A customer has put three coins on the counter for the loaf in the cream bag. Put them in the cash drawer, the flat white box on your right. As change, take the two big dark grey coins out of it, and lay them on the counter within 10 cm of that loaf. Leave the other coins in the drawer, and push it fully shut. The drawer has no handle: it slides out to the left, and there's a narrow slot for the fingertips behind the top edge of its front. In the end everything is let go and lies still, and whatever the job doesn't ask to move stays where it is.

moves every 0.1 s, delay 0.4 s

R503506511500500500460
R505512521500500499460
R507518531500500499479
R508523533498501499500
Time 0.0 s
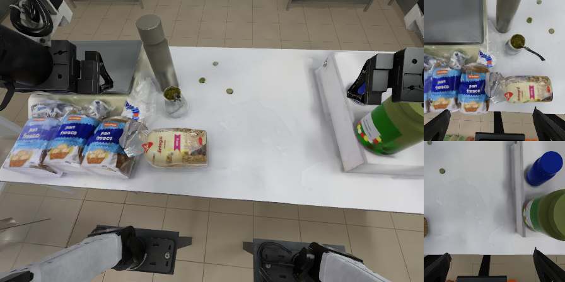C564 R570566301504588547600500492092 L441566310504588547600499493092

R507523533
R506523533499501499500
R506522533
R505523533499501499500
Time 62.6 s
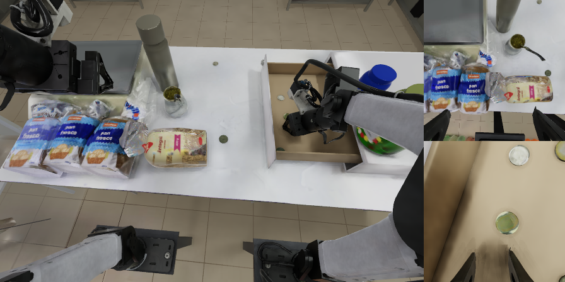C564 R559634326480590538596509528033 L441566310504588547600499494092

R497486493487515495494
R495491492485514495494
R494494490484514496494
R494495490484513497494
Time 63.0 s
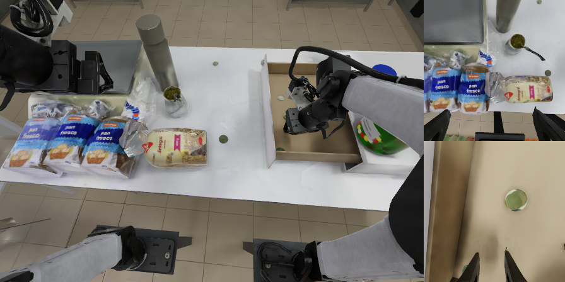C564 R556629320487597521598510516025 L441566310504588547600499494092

R494496491485513498494
R494498494487511498495
R494499496490509498495
R495501500494507498495
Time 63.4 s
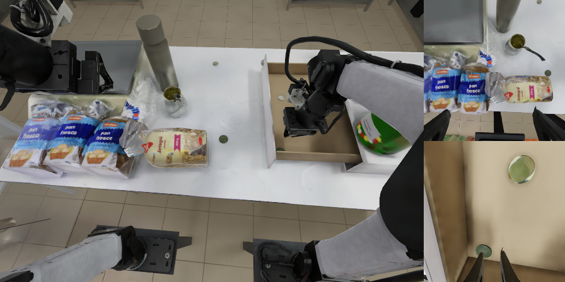C564 R554627313489599502599511501016 L441566310504588547600499494092

R496502503496505498495
R496503503497503499500
R496503503497503499500
R495503502497502499500
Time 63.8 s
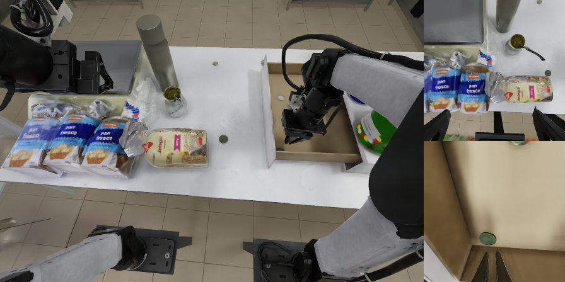C564 R553628308487598487599511489004 L441566310504588547600499494092

R495502502497502499500
R495500503498501499507
R496498504
R496497505
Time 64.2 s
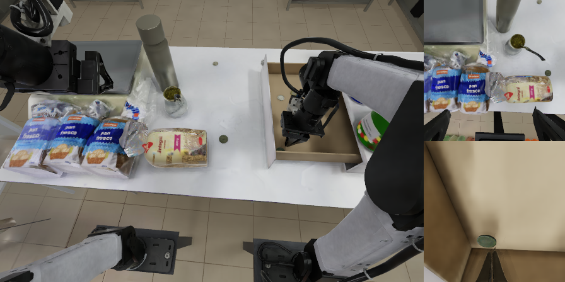C564 R553630308487598483598510485000 L441566310504588547600499494092

R496497505
R496497505
R497497505
R498498503
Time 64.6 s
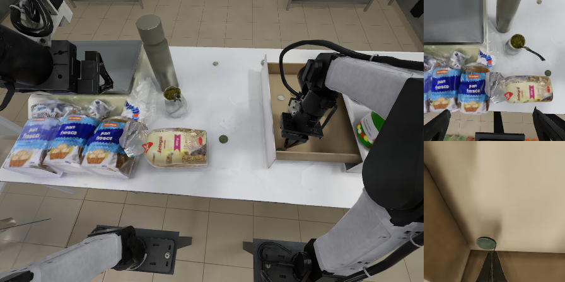C564 R553632307487597481598510483000 L441566310504588547600499494092

hold
hold
hold
hold
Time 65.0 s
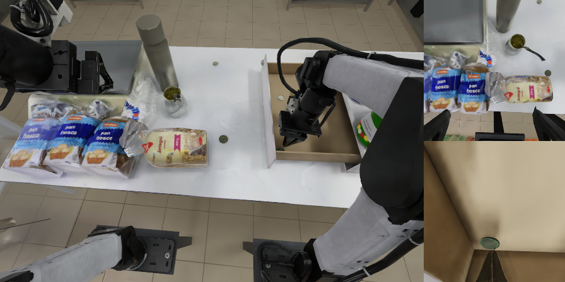C564 R552631308487597481598510483000 L441566310504588547600499494092

R500505498
R500510497
R500513495
R499516491
R499515489
R499514490
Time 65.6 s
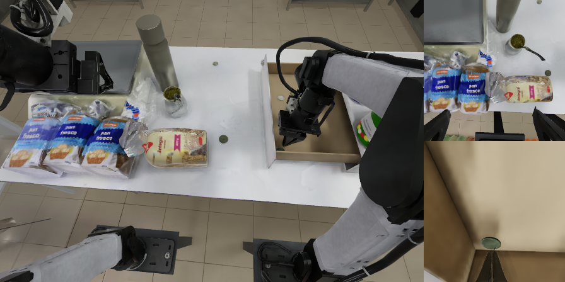C564 R551631308487597482598510483000 L441566310504588547600499494092

R500511491
R500510492
R503508494
R506507497
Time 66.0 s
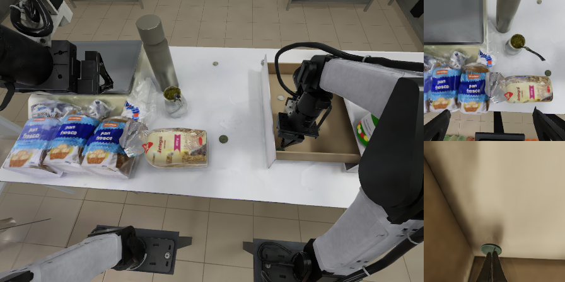C564 R551633308487598482598510483000 L441566310504588547600499494092

R511506501
R516504506
R519502512
R523501513
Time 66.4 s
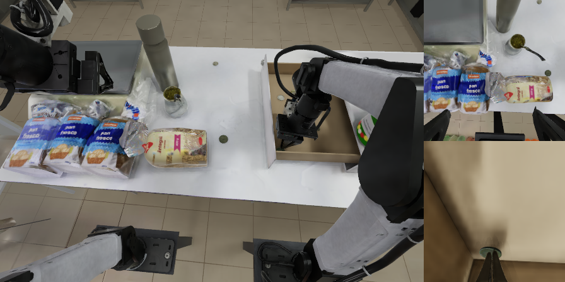C564 R551635308487597482598510483000 L441566310504588547600499494092

R523500512
R523500511
R520500509
R517501506
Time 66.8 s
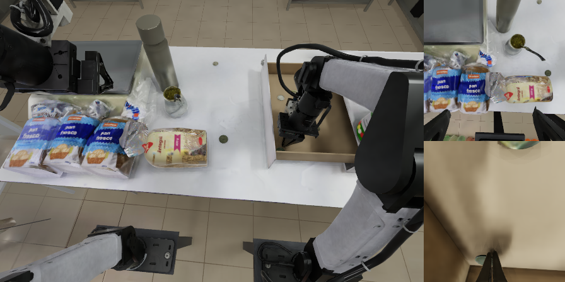C564 R553636310486597481598510482000 L441566310504588547600499494092

R512492504504499497500
R509483503508500494500
R507475503513500490530
R505467503517501487530
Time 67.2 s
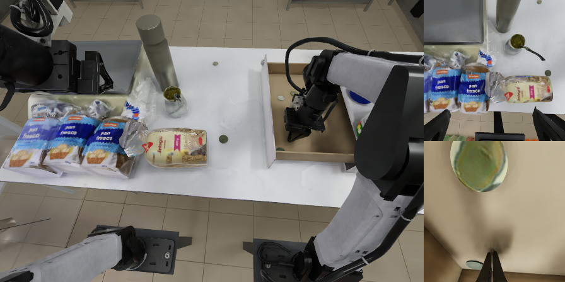C564 R558636314486597481598510482000 L441566310504588547600499494092

R502470501517501486532
R501478499515501487517
R504491495508501491508
R506499492504502494500
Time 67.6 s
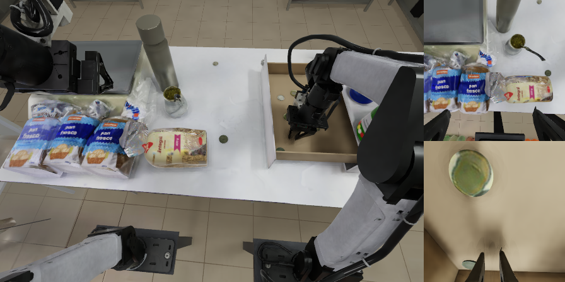C564 R560633316492599487598506483022 L441566310504588547600499494092

R505502493503502496500
R504502492502501498500
R503500494503500498500
R503497495503500498500
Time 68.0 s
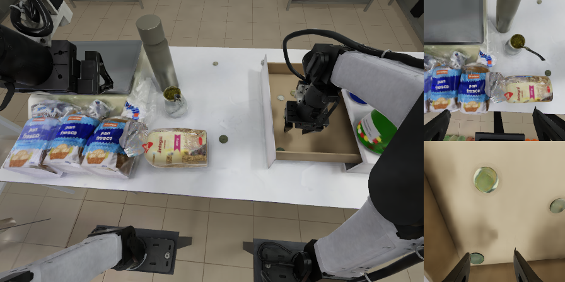C564 R559628317502600501599498484046 L441566310504588547600499494092

R503495495503500498500
R502493496503500498500
R502493496503500499500
R502493497503500499500
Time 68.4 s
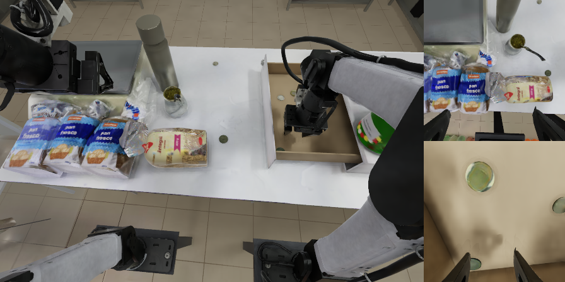C564 R560631316503600500599497483046 L441566310504588547600499494092

R502493497503500499500
R502494498
R502497498
hold
hold
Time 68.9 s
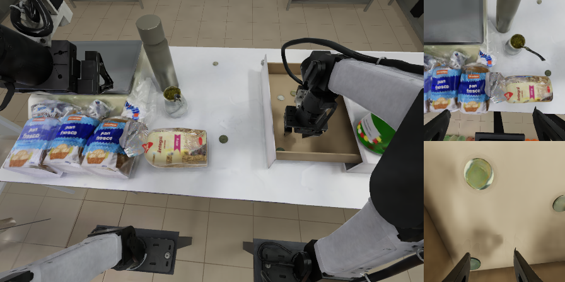C564 R560630315504600501598496483046 L441566310504588547600499494092

hold
hold
hold
R496500498498500504460
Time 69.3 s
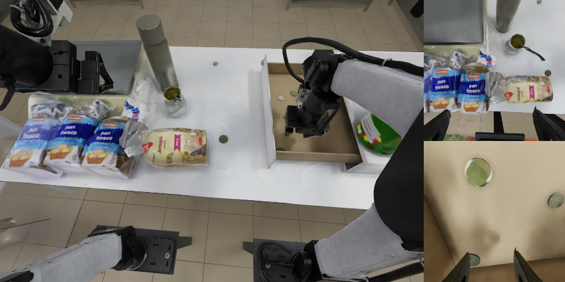C564 R560629315504600502598496483046 L441566310504588547600499494092

R491500495496500508460
R484499492493500512477
R479498493492499516500
R477498497493499518500
R476499499493499520500
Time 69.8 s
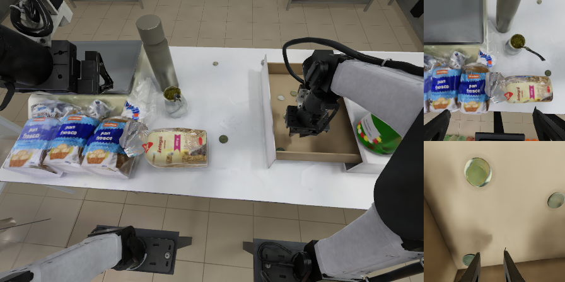C564 R560629315504600502598496483013 L441566310504588547600499494092

R476503497491499520500
R476503496490499521500
R476504497491498521500
R476504497492498521500
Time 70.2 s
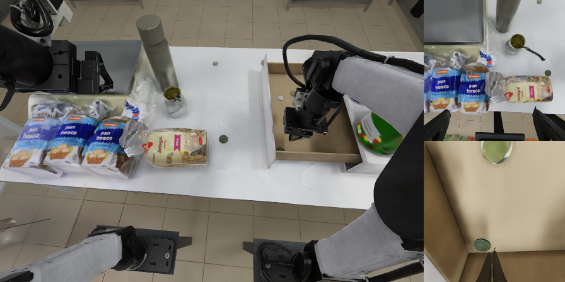C564 R555627311493600495598507484000 L441566310504588547600499494092

R481510498494498517500
R485514499496499513500
R490516499496500509500
R493518496496500507500
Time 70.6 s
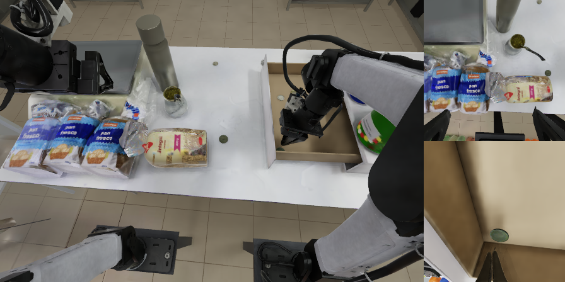C564 R548628307476596485596521484000 L441566310504588547600499494092

R495519495495500506500
R496517495495501505500
R497517496496501505500
R497517495496501504500
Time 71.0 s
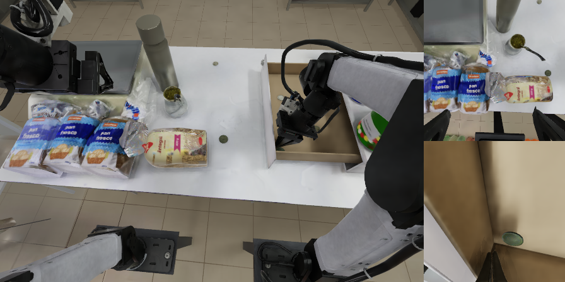C564 R545630307468593483594530485000 L441566310504588547600499494092

R498516495495501504500
R498515496495501504500
R498515497495501504500
R498513497496501504500
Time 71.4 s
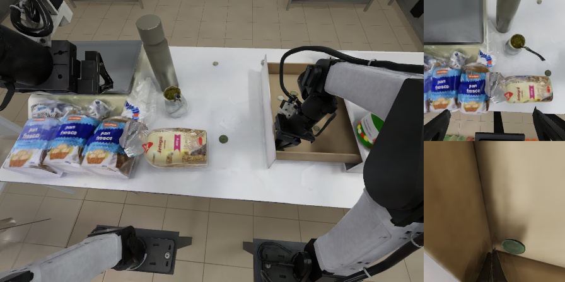C564 R544632306467593483594531486000 L441566310504588547600499494092

R498512496496501504500
R498510496496501504500
R498509497496501504500
R498509497496501504500
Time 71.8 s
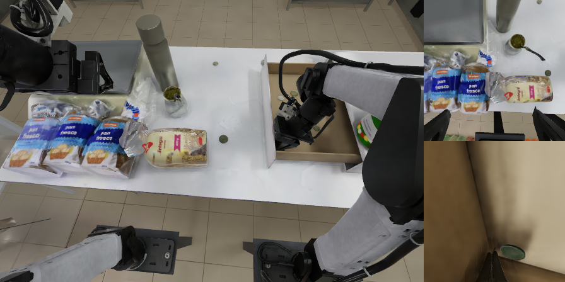C564 R544634306467593482594531486000 L441566310504588547600499494092

R498509497496501504500
R498507498496501503500
R498504499498500502500
R499504499
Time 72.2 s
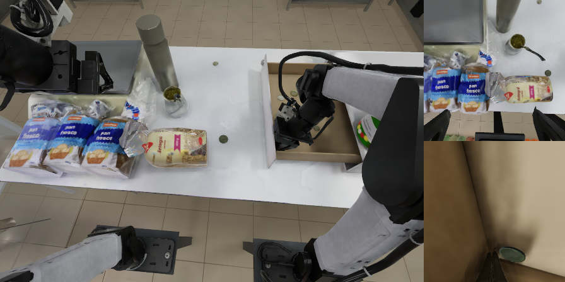C564 R544635305467593482594531485000 L441566310504588547600499494092

R499504499
R499504499
R499504499
R499504499
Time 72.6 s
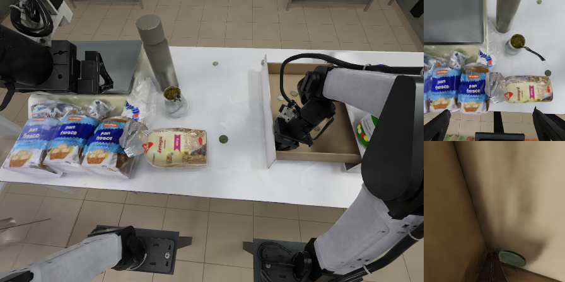C564 R544636305464591481593533484000 L441566310504588547600499494092

R499504499
R499504499
R499504499
R499504499
R501504498
R504504497
R509504497
R513504497
R519504499
R522504499498499497500
R523504500498499495500
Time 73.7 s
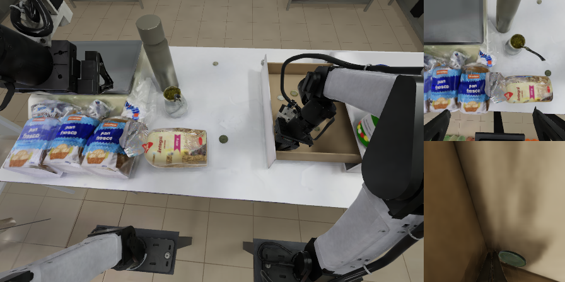C564 R544636305462591481592535484000 L441566310504588547600499494092

R522504501499498494500
R521504502500498493500
R522504502500498493500
R521504502500498492500
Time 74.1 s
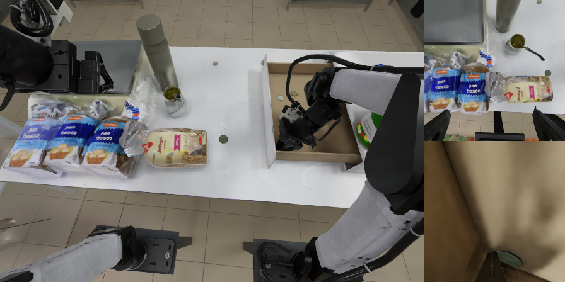C564 R546636305457588481590540482000 L441566310504588547600499494092

R521504502500498492500
R522504502500498492500
R521504502499499493500
R518504502499499493500
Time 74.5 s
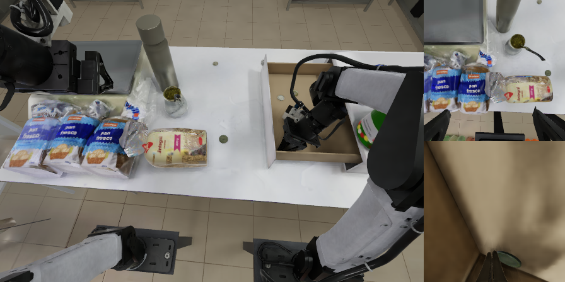C564 R549636305456588481590541482000 L441566310504588547600499494092

R515504501500499493500
R514504501500498493500
R514504500499498493500
R514504500499499493500
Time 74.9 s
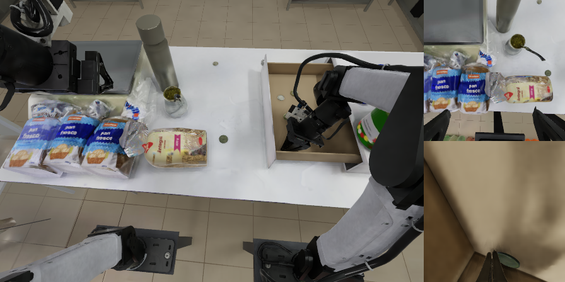C564 R551636305457588481590540483000 L441566310504588547600499494092

R513504500499499493500
R511504499499499494500
R510504499499499494500
R510504500499499494500
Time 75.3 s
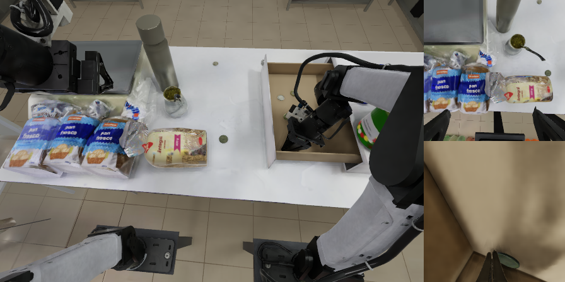C564 R551636305457588480590540483000 L441566310504588547600499494092

R510504499499499494500
R510504499499499494500
R509504499499499494500
R509504499499499495500
R509504499499499495500
R508504499499499495500
R508504499499499495500
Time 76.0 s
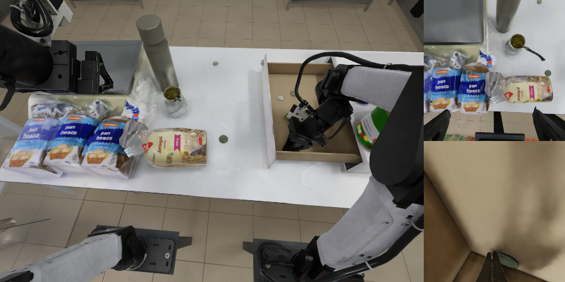C564 R552636305458589480591539483000 L441566310504588547600499494092

R508504499499499495500
R508504499499499495500
R507504499499499496500
R507504499499499496500
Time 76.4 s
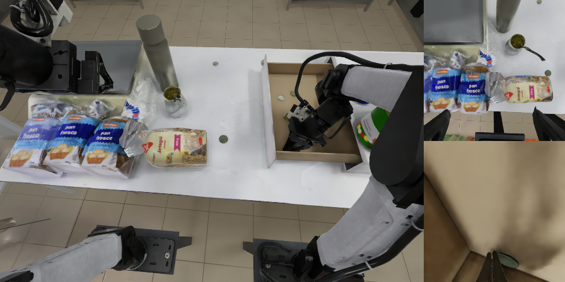C564 R552636305459589480591538483000 L441566310504588547600499494092

R507504499499499496500
R507504499499499496500
R507504499499499496500
R507504499499499496500
R504496501499499495514
R501488502499499494505
R503483503498499488506
R501478502498498485500
R498476505499498482514
R497475505500498481511
R497479506501499480521
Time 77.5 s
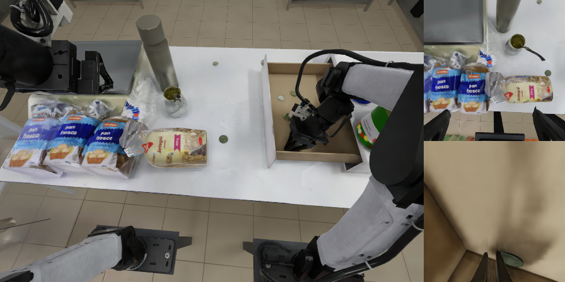C564 R555635305464591478593533484006 L441566310504588547600499494092

R497481506501499480516
R496486505502500485514
R495491504503501489507
R495496502503502493500
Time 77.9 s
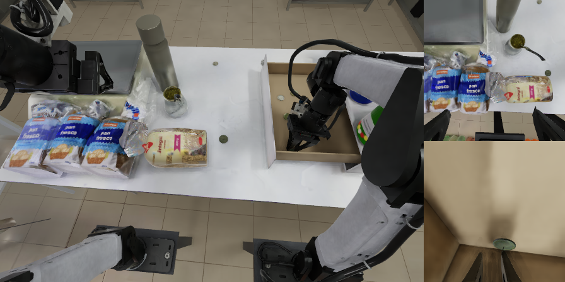C564 R557632305482594471598514486023 L441566310504588547600499494092

R493498502503501495500
R491497500502501497500
R489497498
R489497497
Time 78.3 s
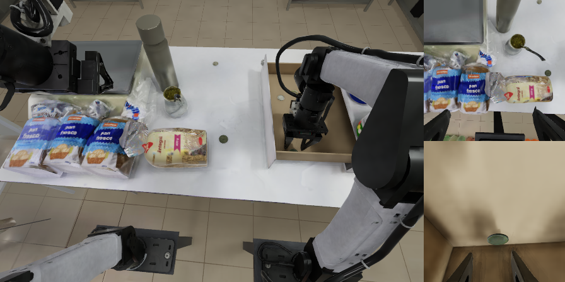C564 R558631305499595469599497488041 L441566310504588547600499494092

R489497497
R488497497
R488496498
R490496499501500503500
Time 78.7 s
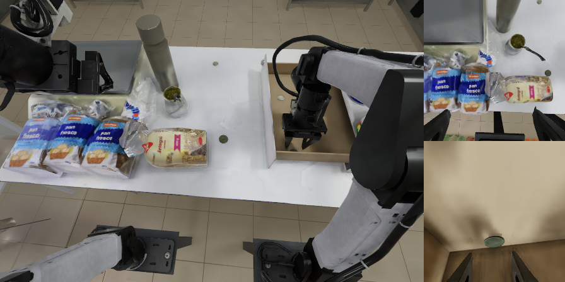C564 R559631306504595470599492488041 L441566310504588547600499494092

R493495500502501503500
R495495500502501502500
R496495500
R497495501
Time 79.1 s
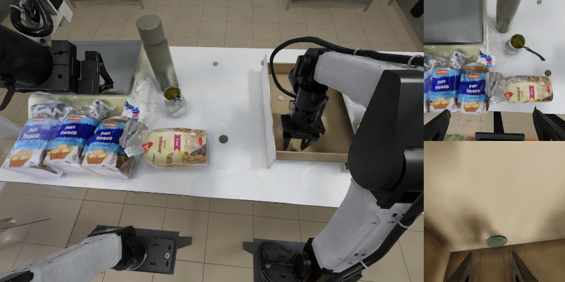C564 R557632305505595469599491488041 L441566310504588547600499494092

R499495501
R500497501
hold
hold
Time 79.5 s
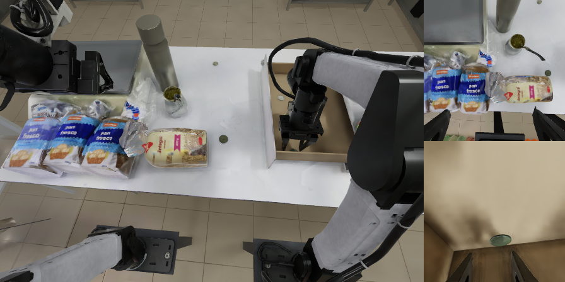C564 R556632305503595469599492488041 L441566310504588547600499494092

hold
R505503499500499500508
R509505498500499500508
R511508496
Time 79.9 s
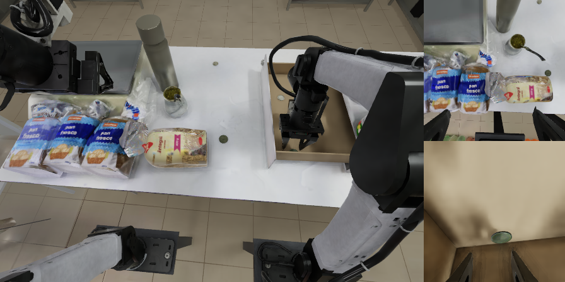C564 R556631305503595470599493487041 L441566310504588547600499494092

R512509497
R512507497
R510507498
R508508498
R507508498
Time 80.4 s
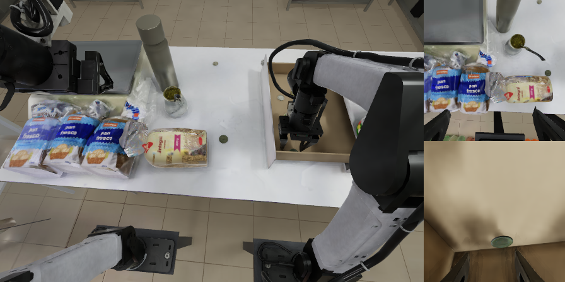C564 R556633305503596471599493488048 L441566310504588547600499494092

R507509498
R507510498
R507509498
R507507497
